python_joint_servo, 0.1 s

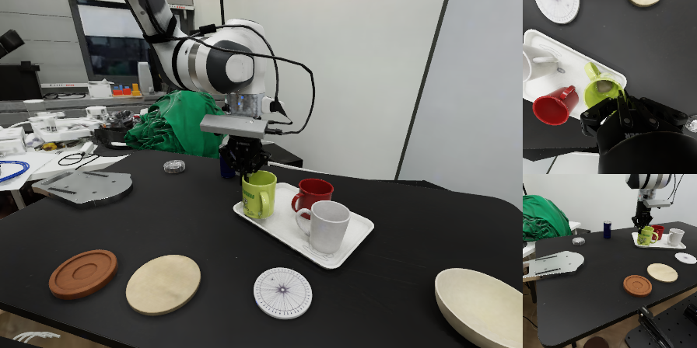R joints 9 35 -19 -115 21 147 -19, 590 -111 96, -1 0 -100, 10 99 0, 7. Camera 33 -261 392, 89 17 -43, 20 -98 3
arm.servo_j([0.156, 0.619, -0.336, -2.000, 0.365, 2.567, -0.326])
arm.gripper.move(0.007)

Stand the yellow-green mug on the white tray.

arm.servo_j([0.134, 0.650, -0.328, -1.978, 0.366, 2.581, -0.345])
arm.gripper.move(0.000)
